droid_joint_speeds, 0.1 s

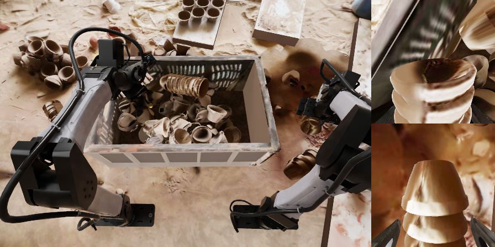R joints -31 110 70 -29 5 -10, 361 -460 37, 29 -26 -92, -38 -91 14, 90. L joints -2 95 75 -36 3 50, 430 206 161, 56 -7 -82, -67 -62 -41, 70. Camera 0 0 748, 41 4 -91, 1 -100 -4

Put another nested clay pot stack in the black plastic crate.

[0.01, 0.00, 0.02, -0.03, 0.00, 0.00, 0.00, 0.00, 0.00, 0.00, 0.00, 0.00, 0.00, 0.68]
